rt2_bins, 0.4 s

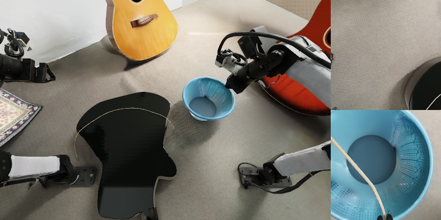R 300 -232 229, 34 20 -92, 70 -71 10, 2. L 272 444 300, 45 0 -90, 0 -100 0, 92. Camera -88 11 708, 50 0 -87, 0 -100 0

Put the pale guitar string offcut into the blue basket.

0 134 145 127 136 127 118 255 128 128 128 128 128 128 0
